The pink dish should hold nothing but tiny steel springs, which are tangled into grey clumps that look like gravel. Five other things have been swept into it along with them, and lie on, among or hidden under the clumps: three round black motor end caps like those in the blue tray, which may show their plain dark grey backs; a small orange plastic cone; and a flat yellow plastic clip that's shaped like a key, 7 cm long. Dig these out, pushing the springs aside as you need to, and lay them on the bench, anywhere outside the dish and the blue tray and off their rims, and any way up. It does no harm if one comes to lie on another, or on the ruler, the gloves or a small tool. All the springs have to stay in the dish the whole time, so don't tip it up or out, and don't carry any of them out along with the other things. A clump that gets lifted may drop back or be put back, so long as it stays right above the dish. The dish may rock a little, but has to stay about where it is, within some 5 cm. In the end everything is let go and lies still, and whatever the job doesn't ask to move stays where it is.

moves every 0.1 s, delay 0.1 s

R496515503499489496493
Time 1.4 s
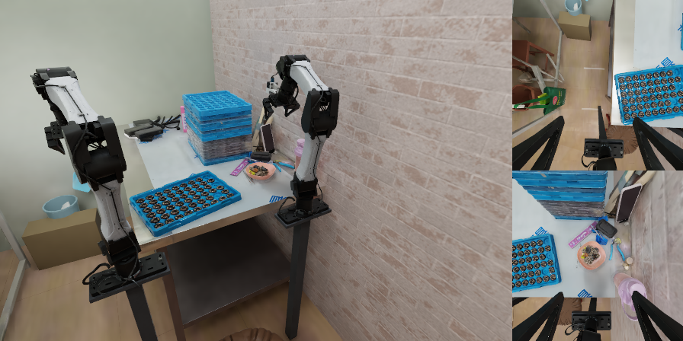C529 R521590527476588541588502547094 L365589444478589541587499550095

R493530506498478492493
R489547508496466488487
R485554511496458486490
R483556513497453486485
R482555513498450486490
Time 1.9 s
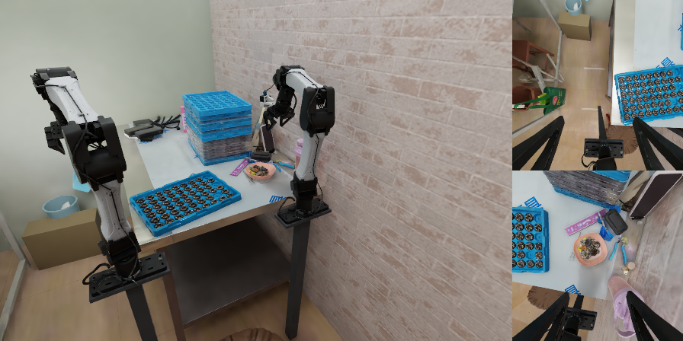C529 R520605530478594528571496570077 L365589444478589541587499550095

R481554511498448487486
R481555511497448487490
R483556510497448486485
R485557510497448485490
R487556509497449485487
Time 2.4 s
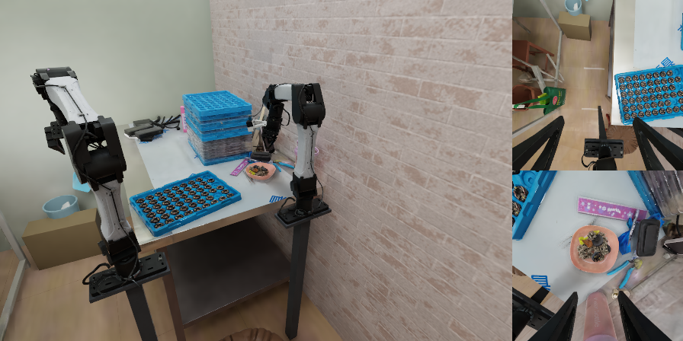C529 R514628536484598509517493598054 L365589444478589541587499550095

R489554508496451485491
R492544505497460487491
R495534503497467489495
R498518499498479493500
R501509497498487496500
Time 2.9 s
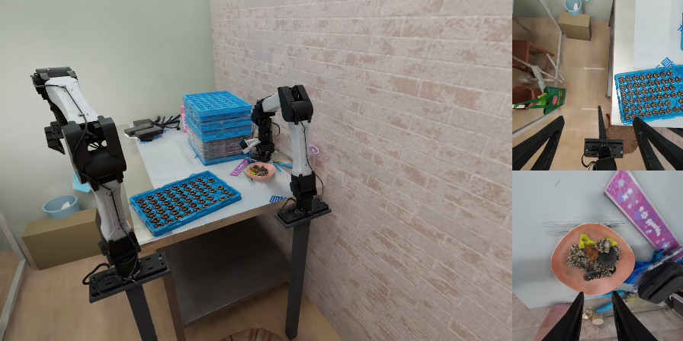C529 R509646540497600502467497594040 L365589444478589541587499550095

R502504494497493497500
R502503493496496498500
R502503491496497498500
R501503491496498498500
R501503491496498498500
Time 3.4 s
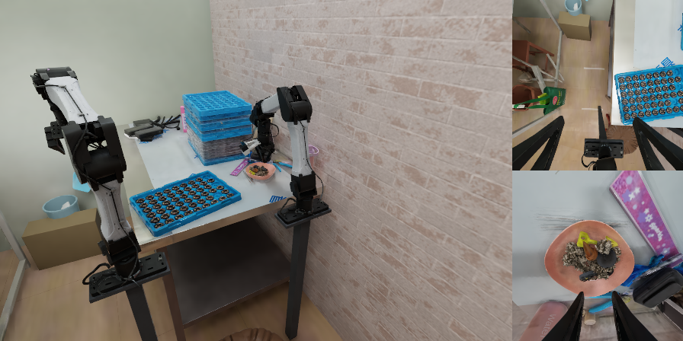C529 R509647541498600503460496592040 L365589444478589541587499550095

R502503492496499498500
R502502493496499499500
R502501496
R501500498
hold
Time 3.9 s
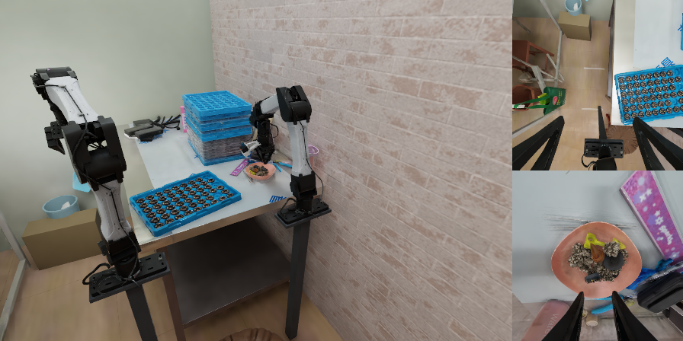C529 R510648539500600499458501591040 L365589444478589541587499550095

hold
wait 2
R500500500498515501500
R501501500496529501500
R501501500494542502500
R502500501494549502500
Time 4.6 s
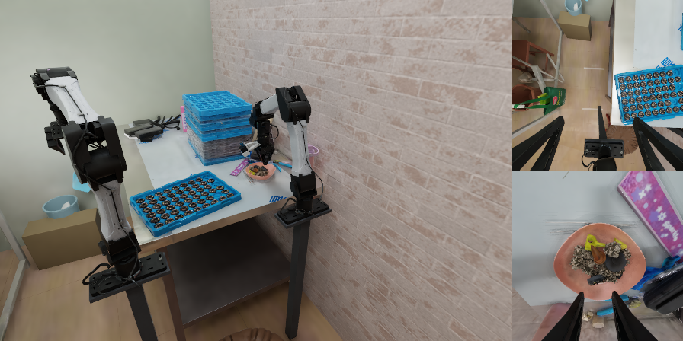C529 R510648538500600497465503594040 L365589444478589541587499550095

R503499502494552502500
R502499501494553502500
R501499501494554502500
R500499501493554502500
R500500501493554502500
